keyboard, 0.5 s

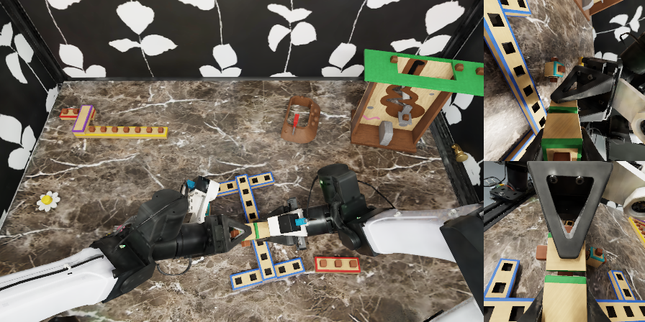R 35 628 220, -95 32 -7, -16 -26 95, 32. L -7 601 207, 83 48 27, 53 -84 -14, 31. Camera 712, -1 85 53, 100 1 0

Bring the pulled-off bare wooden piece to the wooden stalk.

R> d8 r5 s2 q1 z18 L> w1 x31
